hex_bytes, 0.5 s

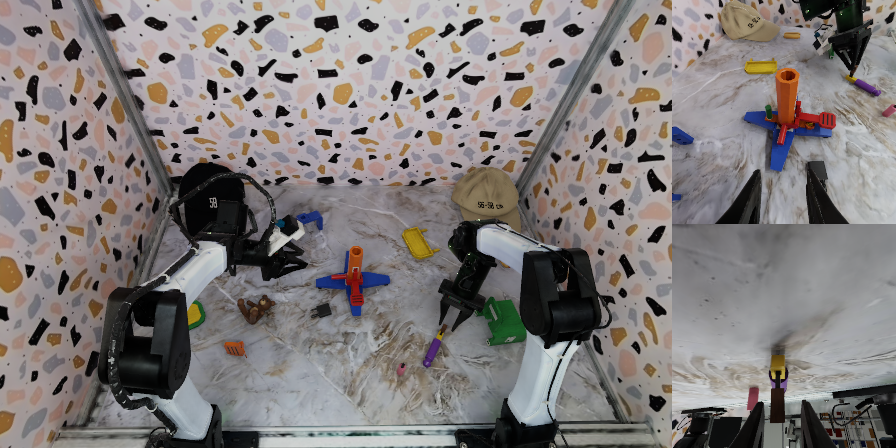R 289 813 393, -26 86 -45, 86 -1 -51, 25. L -66 702 496, 84 48 23, 28 -3 -96, 31. Camera 867, 2 76 65, 100 -3 0

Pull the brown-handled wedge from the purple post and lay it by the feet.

7F580984C7F27FA803BC0800800800800800800A76
